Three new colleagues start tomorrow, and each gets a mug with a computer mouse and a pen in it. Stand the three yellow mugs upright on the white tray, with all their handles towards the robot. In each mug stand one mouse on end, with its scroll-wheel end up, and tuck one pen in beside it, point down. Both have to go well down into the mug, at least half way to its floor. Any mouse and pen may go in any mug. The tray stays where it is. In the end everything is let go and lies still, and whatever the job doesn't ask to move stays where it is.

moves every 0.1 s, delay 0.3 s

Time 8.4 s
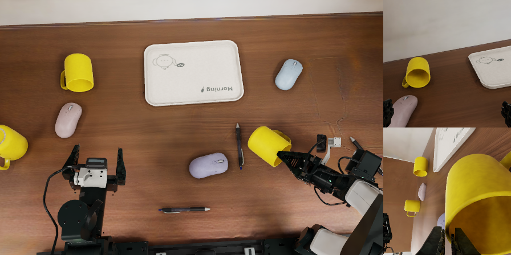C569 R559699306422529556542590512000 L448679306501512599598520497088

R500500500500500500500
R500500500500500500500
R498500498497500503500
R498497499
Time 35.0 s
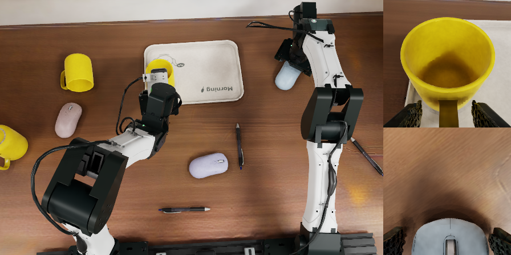C569 R585725387515597520584498446060 L481705359498555583600499503039

R500477505504500500481 L500498495
R499465502504499500490 L500493492
R491454502509494502490 L500486486501500500500
R483443505516489504490 L500478482503500499500
R471437504521484506490 L497473478504503505500
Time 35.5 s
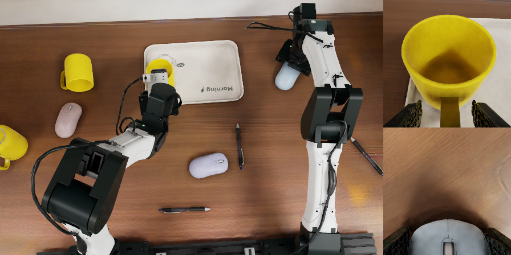C569 R585725387515597519584498446060 L481706358497557582600500503039

R462434504523482508490 L497472475504506511500
R455439501522481508490 L491477478504509517505
R446448499520479508490 L487483483503511520505
R455459499514483507490 L490492489502508516500
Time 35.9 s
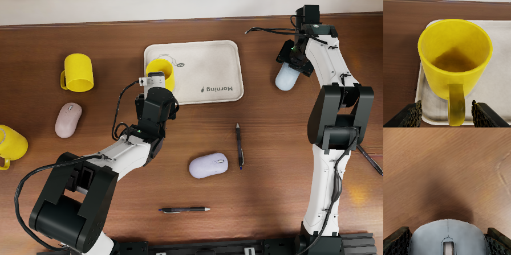C569 R582717386510594533589507455060 L479698352497554584600502502039

R455460499515484507490 L487494493501509516500
R455457500518485507490 L482494495502509517500
R461456499516487506490 L484493497502508514500
R456452499516485507490 L486494498502510515500
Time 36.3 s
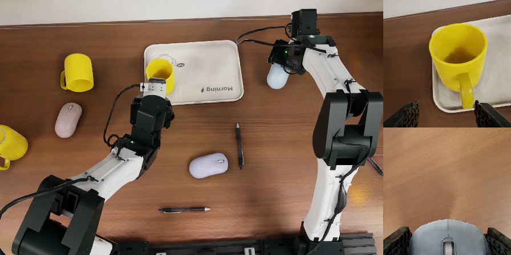C569 R571711385499588547594517471060 L476695347497552585598519492043

R453451500519485508490 L485495498502511516500
R458455498516486507490 L486497498501510514500
R454455495516485508490 L486500499500511515500
R452453496518485508490 L484502500500512516500
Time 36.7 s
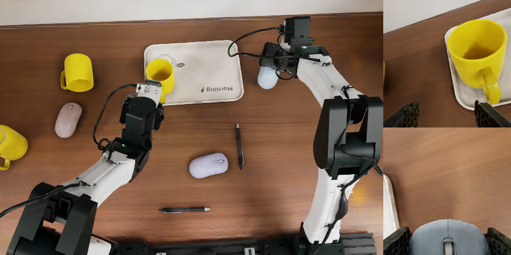C569 R561707384489581558596524485060 L469693347493549587593534488043

R457455496516487508490 L486503499500511514500
R453455494516485508490 L486504499500512514500
R451454494518485509490 L485504500500513515500
R456456494516486508490 L487504500499511514500
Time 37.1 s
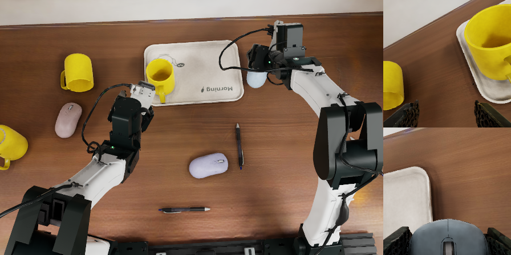C569 R550702383478573565595530499060 L462694348492548587586547482043

R453457491515485508490 L487505500499512515500
R450457492517484509490 L485504501501513515500
R454459491515485508490 L486505500500512514500
R452459489515484508490 L487508499499513515500
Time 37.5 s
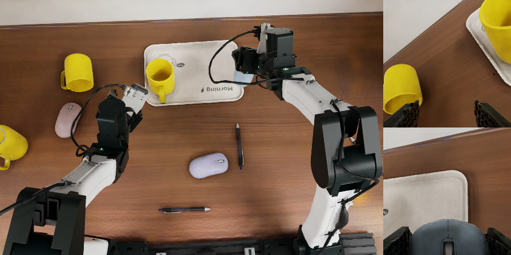C569 R539698382466563570593534514060 L455694348492546588577559476043

R450456490517484509490 L486508500499514515500
R455456491515485508490 L487508501499512513500
R454455489515485508490 L488508501500512514500
R455452490517485508490 L488507502501513515500
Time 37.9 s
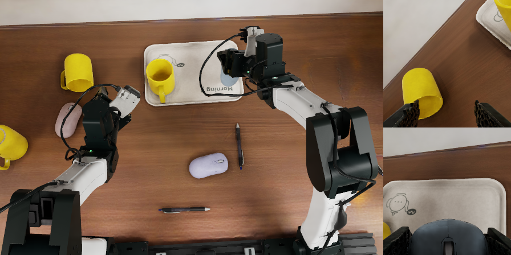C569 R527694381454551573588537530060 L447693349492542590565570473043

R459454491515486508490 L488508501500512514500
R457459488514485507490 L488509500499513515500
R454459487516484508490 L487509500500514516500
R458464488514485507490 L490508500500512513500
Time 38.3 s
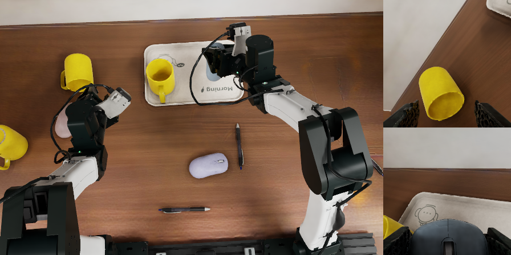C569 R515687380443538573581537545060 L440693350492539592552580470043

R456471485513484506490 L490510500499513514500
R454473486514483506490 L489509501500514515500
R460474489512485506490 L491508501500512513500
R457470488514484506490 L491506502501513515500
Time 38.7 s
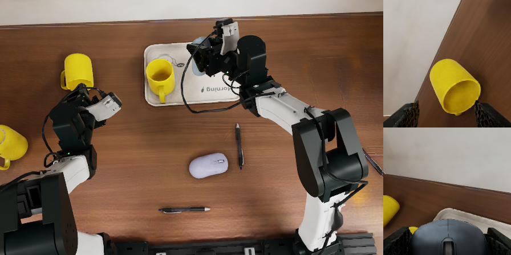C569 R505679377433524570573534559060 L433695350494537593538587467043

R455462489518483508490 L489504504502515517500
R451459488521481508490 L485505506503515519500
R450463485521479508490 L486503509503516520500
R455470485521479507490 L490501512504517521500
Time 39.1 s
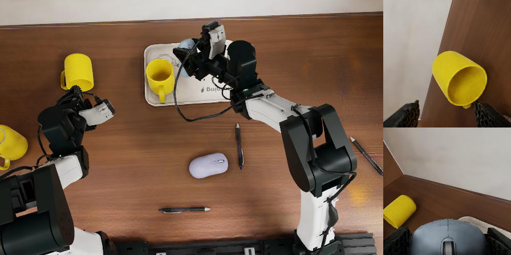C569 R495676375424512564564529571060 L427698349496537593521591465043

R460475485521479507490 L492501513504517521500
R472479487515484505490 L498500511504514515500
R477483487515484505490 L501500514504513515500
R480483488517484506490 L502500518504513516500
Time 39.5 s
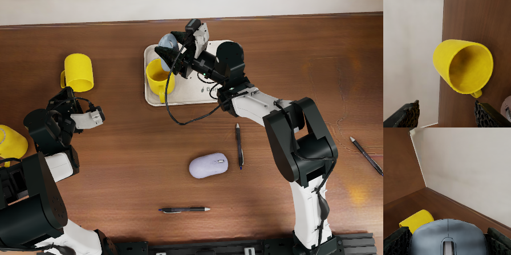C569 R483671373414494550548517586060 L420700351499535594499594465043

R483484490515486505490 L501500516503511513500
R487491491509489502490 L501500515502508509500
R490490493506493502490 L502499514502506504500
R492486495506495503490 L502500514502504502500
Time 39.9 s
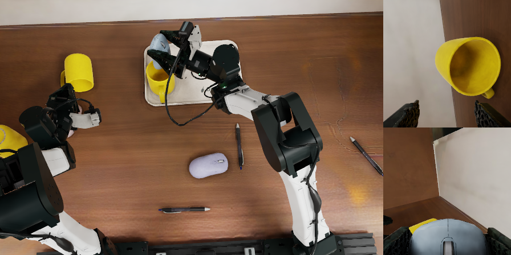C569 R478672372409484538537507593060 L419702354503534594481593467043

R493487497506496503490 L503502513501504500500
R494488497505496502490 L503502513501503500500
R494489498504497502490 L503500514501503500500
R494486498505497502490 L504500512501503499500
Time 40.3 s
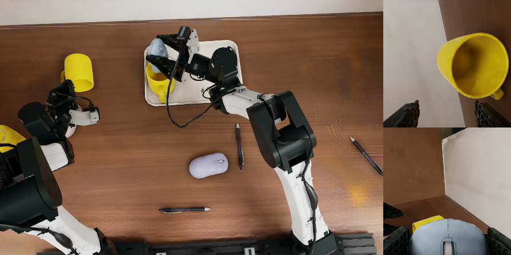C569 R477675371407484534534506594060 L418702357504533594477592468043

R494484498505497503490 L505500510501503499500
R495482498505497503490 L506501507500503499500
R495481498505497503490 L506501506
R495481497505497503490 L506500506501503499500
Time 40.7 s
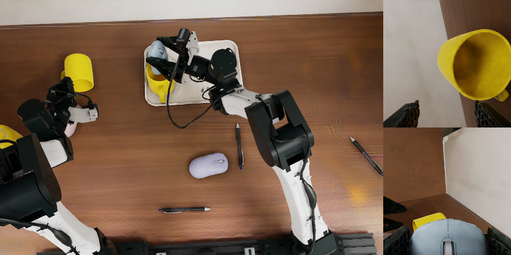C569 R477677371407484534533506594060 L417702359504532595477592469043

R495481497504498502490 L506500506
R496485498503498502490 L506501505
R496489497 L505500503
R497490497 L503498502
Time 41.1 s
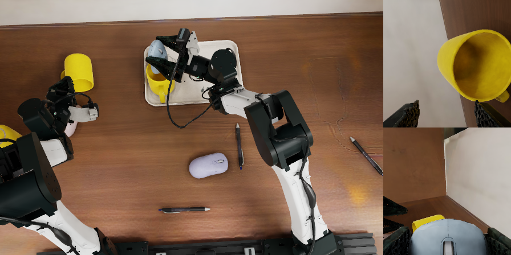C569 R477675371407482532532504595060 L418703360504533594477592469043

R497494497 L501498501
R498495498
R498495498
R499495499
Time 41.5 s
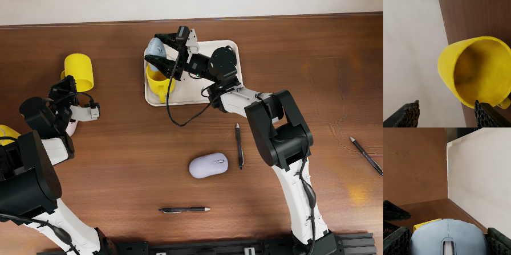C569 R476674371407481531531503595060 L419703360506532594476592470043

R500495499
R500495500
R500495500
R500496500
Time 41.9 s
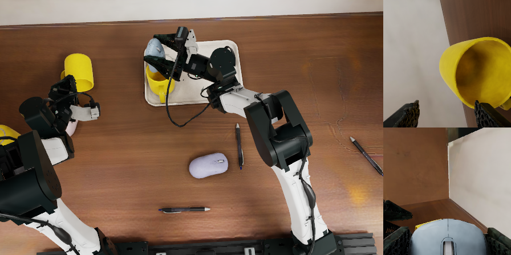C569 R476674370407481530530503595060 L419703361507532595477593471043

R500496500
R500496500
R500496500
R500496500
R501497500
R501497500
R501497500
R501497500
R501497500
R501497500
R501497500
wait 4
R500502500
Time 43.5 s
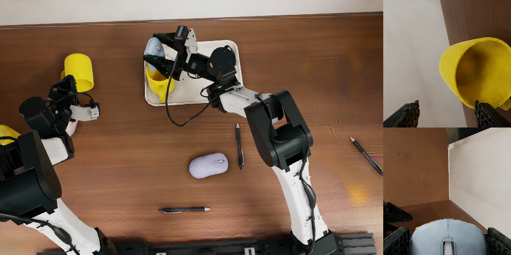C569 R476673370407481530530502595060 L419703361507532595477593471043

hold
R501509500 L500500508
R501515499 L501500516501501501500
R501527499 L502503523
R501542499497500498490 L505508524
R500555501495500497490 L504510522
R499567503492500496490 L503509519
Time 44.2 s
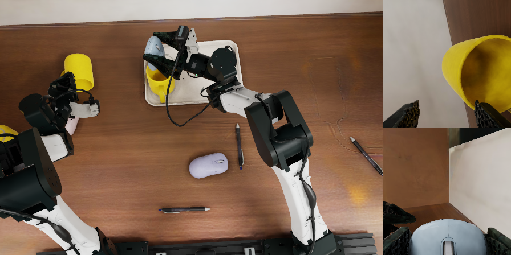C569 R476670370407477529530499595060 L419702365508530595476593473043

R499565504491500495490 L501505514
R499556503492500496490 L501506509
R499546503495500497490 L501507506498499499500
R499544503495500497490 L502508505
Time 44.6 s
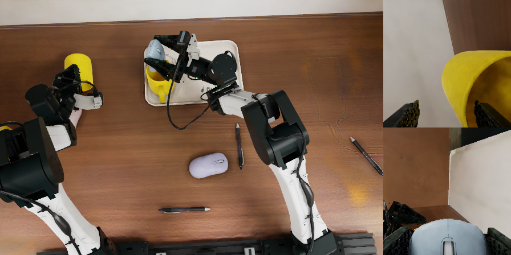C569 R476677369407477529530498595060 L420705372509530595475593473043

R499542503495500497490 L502507504
R499539502495500497490 L502505502
R500537502495500497490 L501503501
R500538502495500497490 L501502501
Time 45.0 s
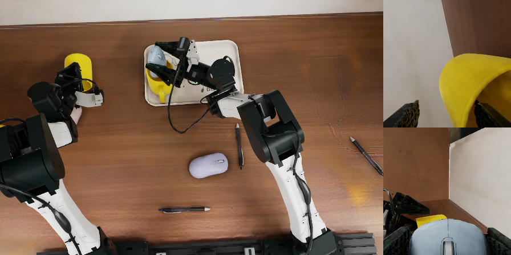C569 R476682370407478529530499595060 L420707373509531595476593472043

R500540502495500497490 L501502501
R500538502495500497490 L501502501
R500535502496500498490 L501503500499499500494
R500531502496500498490 L500502500499499500494
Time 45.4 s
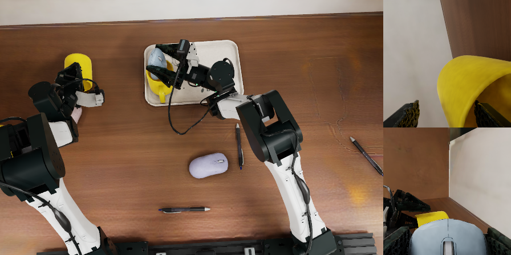C569 R476684370407478529530499595060 L420707373509531595476593472043

R500531502495500497490 L500502500499500500487
R500531502495500497490 L500501500499500500490
R500531502495500497490 L500500501500500500483
R500528502495500497490 L500499501501500500487
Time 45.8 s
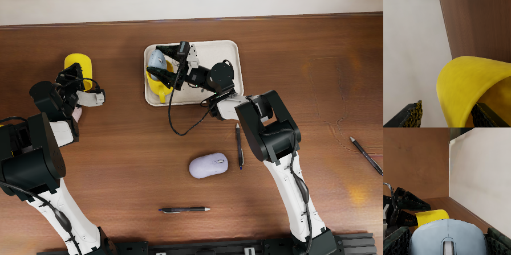C569 R476685370407477529530499595060 L421707373508532594476593471033

R500519501497500498515 L500498501501500500478
R500507501499500499515 L500499501501500500482
R500506501499500499512 L500507496497500499489
R500505500 L500511493496499499491
